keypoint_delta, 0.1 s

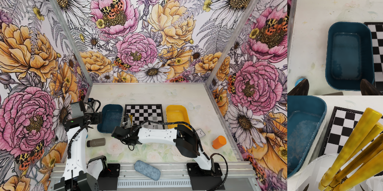R -94 775 368, -15 67 73, 97 -4 24, 59. L -296 676 393, 0 77 64, 100 0 0, 74. Camera 879, 0 77 64, 100 -1 0

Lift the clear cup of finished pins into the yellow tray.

R535453509472487488457495507 L500500500505500500496500500
